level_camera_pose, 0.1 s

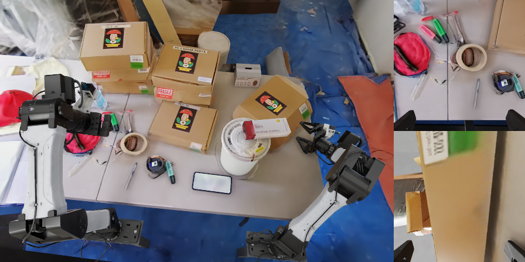R 475 863 508, -55 29 79, 14 96 -25, 95. L -317 626 383, 3 91 42, 99 2 -10, 95. Camera 916, 1 86 51, 100 -2 0
R619716377445529579514596475095 L421657346503591542599502490095

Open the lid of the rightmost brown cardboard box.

R617715384450529582516596476095
